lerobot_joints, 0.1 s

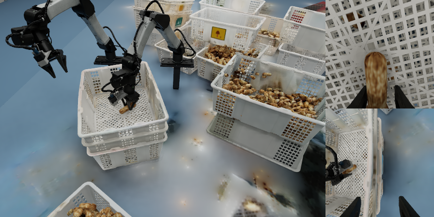R joints -27 114 107 -71 -35 -36, 419 -316 377, 41 43 -80, 30 -90 -32, 55. L joints -34 129 82 -31 0 9, 371 -44 147, 18 -13 -98, -68 -73 -3, 40. Camera 1200 188 911, -73 -4 -68, -6 100 0
{"right_j1.pos": -26.8, "right_j2.pos": 113.9, "right_j3.pos": 106.9, "right_j4.pos": -71.0, "right_j5.pos": -34.8, "right_j6.pos": -36.3, "right_grip.pos": 59, "left_j1.pos": -34.3, "left_j2.pos": 128.6, "left_j3.pos": 81.8, "left_j4.pos": -30.6, "left_j5.pos": 0.3, "left_j6.pos": 9.1, "left_grip.pos": 42}

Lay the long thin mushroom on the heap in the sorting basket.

{"right_j1.pos": -26.8, "right_j2.pos": 113.9, "right_j3.pos": 106.9, "right_j4.pos": -71.0, "right_j5.pos": -34.7, "right_j6.pos": -36.3, "right_grip.pos": 58, "left_j1.pos": -34.0, "left_j2.pos": 128.9, "left_j3.pos": 82.0, "left_j4.pos": -29.1, "left_j5.pos": 0.3, "left_j6.pos": 9.3, "left_grip.pos": 37}
